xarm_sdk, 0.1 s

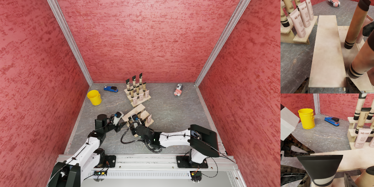R 230 99 162, 79 55 -28, 57 -82 0, 49. L 251 166 118, 59 -68 -42, -75 -66 0, 51. Camera -120 50 894, 63 -1 -78, 0 -100 1
right.set_servo_cartesian([230.5, 99.4, 161.6, 179.1, -73.7, 35.9])
right.set_gripper_position(440)
left.set_servo_cartesian([251.4, 165.5, 118.2, 179.7, -64.9, -48.6])
left.set_gripper_position(461)

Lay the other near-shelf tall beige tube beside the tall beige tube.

right.set_servo_cartesian([229.7, 106.1, 164.2, 180.1, -74.5, 36.0])
right.set_gripper_position(351)
left.set_servo_cartesian([251.4, 165.5, 118.3, 179.7, -64.7, -48.6])
left.set_gripper_position(391)
